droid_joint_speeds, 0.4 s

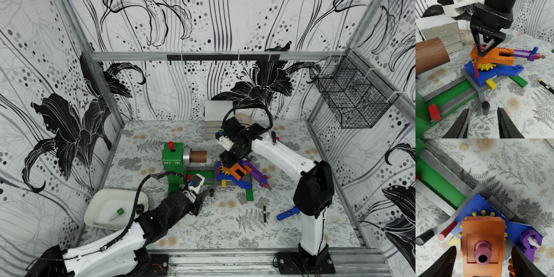R joints 35 114 105 -65 -1 -3, 364 -44 154, 23 17 -96, 63 -78 1, 67. L joints -53 51 21 7 -11 -6, 221 76 168, 72 -60 -36, -64 -77 0, 31. Camera -125 60 884, 64 -1 -77, -1 -100 0

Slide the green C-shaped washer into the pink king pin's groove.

[0.00, 0.01, 0.02, -0.02, 0.00, 0.00, 0.31, 0.00, 0.00, 0.00, 0.00, 0.00, 0.00, 0.69]
